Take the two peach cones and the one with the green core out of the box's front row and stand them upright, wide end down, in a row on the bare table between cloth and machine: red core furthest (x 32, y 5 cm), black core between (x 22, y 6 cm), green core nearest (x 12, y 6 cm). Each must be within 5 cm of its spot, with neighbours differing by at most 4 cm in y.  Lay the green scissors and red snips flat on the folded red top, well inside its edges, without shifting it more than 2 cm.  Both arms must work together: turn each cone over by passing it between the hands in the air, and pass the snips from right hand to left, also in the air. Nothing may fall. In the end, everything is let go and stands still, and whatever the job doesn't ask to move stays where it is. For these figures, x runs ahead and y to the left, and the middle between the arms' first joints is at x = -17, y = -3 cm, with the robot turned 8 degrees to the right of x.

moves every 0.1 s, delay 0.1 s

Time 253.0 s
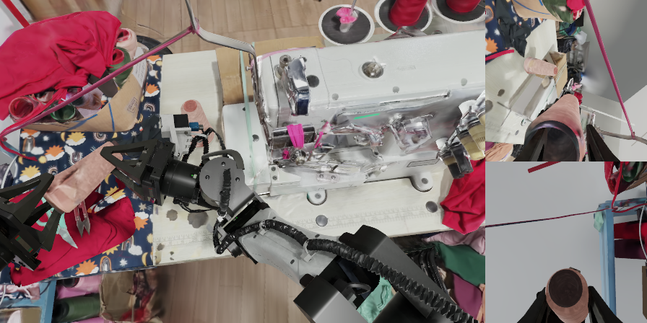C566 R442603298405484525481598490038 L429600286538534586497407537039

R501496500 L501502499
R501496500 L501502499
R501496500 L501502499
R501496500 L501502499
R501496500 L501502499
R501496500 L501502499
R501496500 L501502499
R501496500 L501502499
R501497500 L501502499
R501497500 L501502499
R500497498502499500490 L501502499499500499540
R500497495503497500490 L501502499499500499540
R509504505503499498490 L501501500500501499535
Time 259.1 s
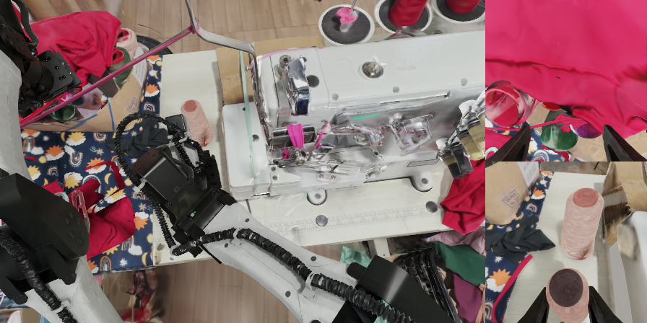C566 R468638315486563576598498520038 L399625344472589536578499563071

R503504496497501499490
R503503497
R502502497
R502502497
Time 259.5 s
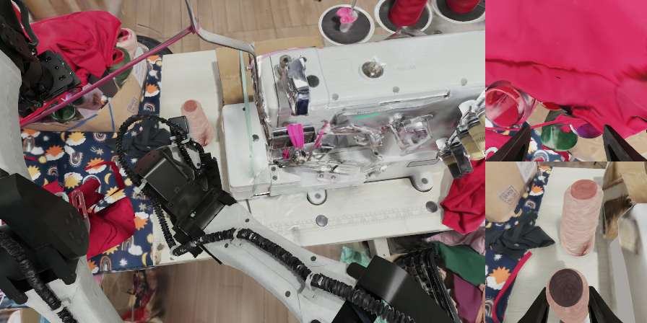C566 R468639314486564575598500519038 L399625344472589536578499563071

R502502497
R502501498
R501501498
R501501498
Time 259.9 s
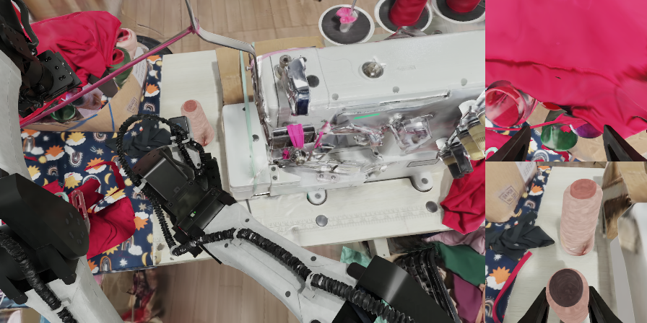C566 R468639314486565575598500519038 L399625344472589536578499563071

R501501498
hold
hold
R501501499499499500533 L500504502497500498500
R501501499499499500533 L499509504495500496500
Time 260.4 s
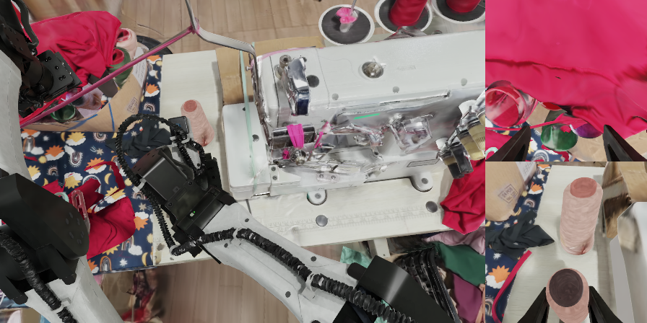C566 R468639314486565575598499519039 L399625344472589536578499563071

R501500499500499500529 L498515505495500497500
R497494505503500502500 L500524500495500497500
R498488503504501503500 L501524496496500497500
R499484500504502503500 L499521498499500499500
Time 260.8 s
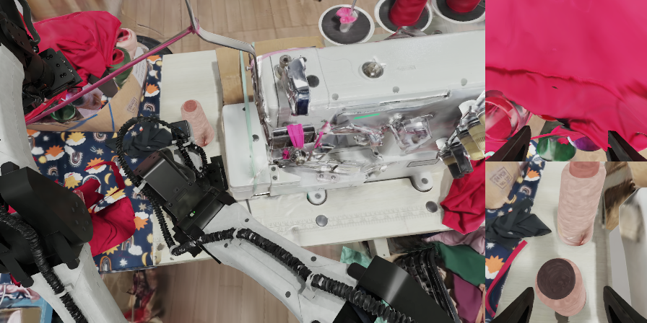C566 R470642312488569571598496520070 L398628346473590533578500563071

R500477496504502503500 L499517501
R501472493504502502500 L499511502502501501500
R503469494504502503500 L498499504504501502500
R504470496504503503500 L498492503505501501500
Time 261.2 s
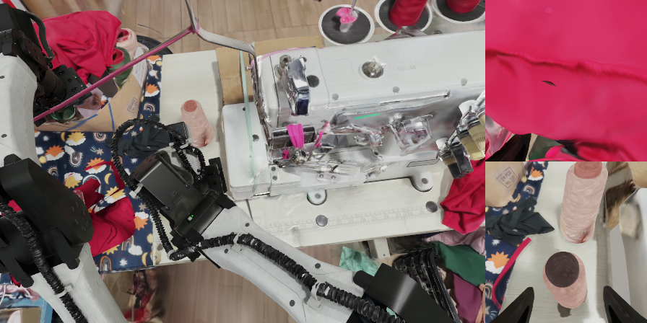C566 R469639309487570571598497521070 L398638345475592529578502563071

R504474498504503502500 L499491501504500501500
R503477499504503502500 L500489499503501501500
R502477499505503502500 L501489499
R501475501505503503500 L501489498
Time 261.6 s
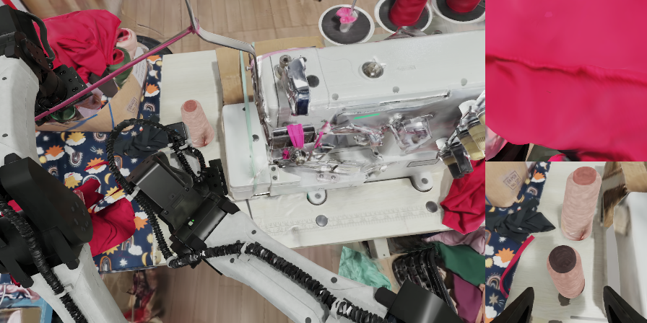C566 R470636307487570570598496522070 L398638346474592531578501563071

R501473501506503504500 L501489498
R501473502506503504500 L501489498
R501475504506503503500 L500490500
R501479505505503503500 L500491501
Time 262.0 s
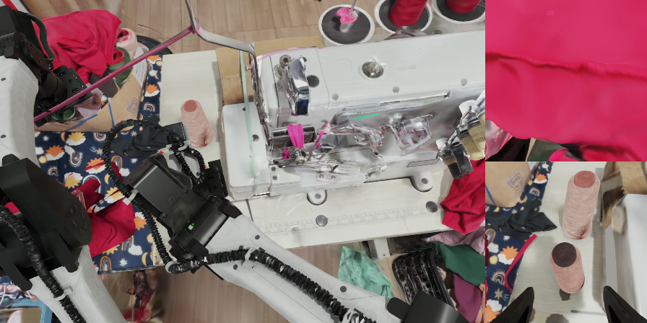C566 R470634305486570570597497522070 L398638345474592531578502562071

R501481506505504503500 L500492502
R500481506506504503500 L500494502
R499480507506504503500 L500496502
R499480507506503504500 L500497502
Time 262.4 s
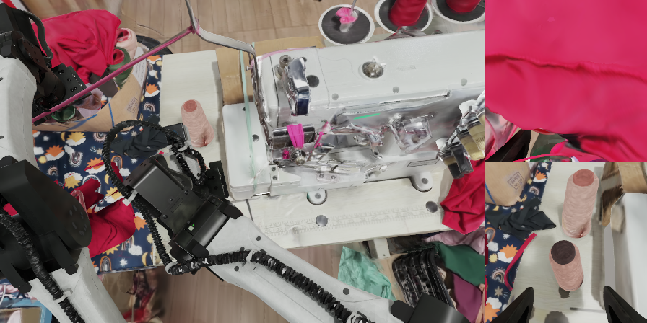C566 R470634305487570570597496522070 L398636345473591531579501562071

R499481507506503504500 L500498502
R498483506505502504500 L499499502
R497487506504502503500 L499499501
R497493504502501502500 L499498501
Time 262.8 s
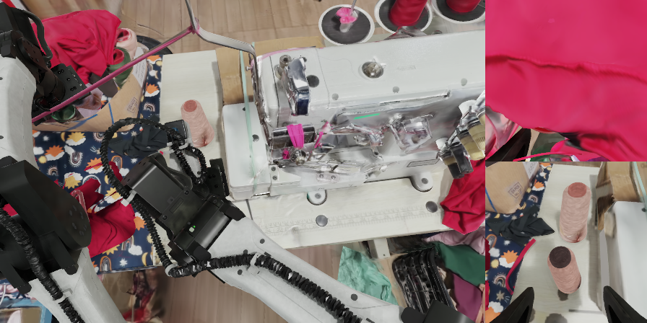C566 R471630306488568572598497520070 L398636345473591532579501562071

R497497503 L500499502
R498501501 L500498502
R498502501 L500499501
R499502500 L499499501
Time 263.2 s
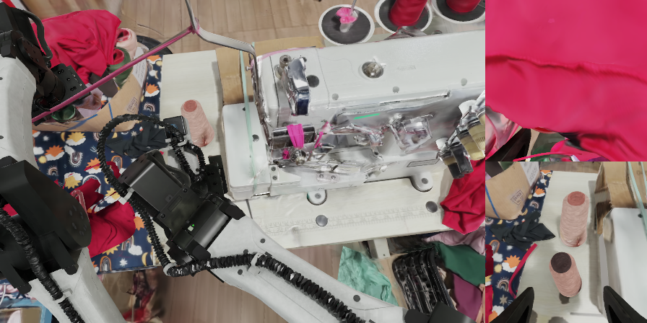C566 R470628307487566574598498519070 L398636345473591532579501562071

R499502500 L499499501
R499502500
R499503500
R500502500
R500503500
R499503500
R500503500
R496503499499499502500 L500499500500499500460
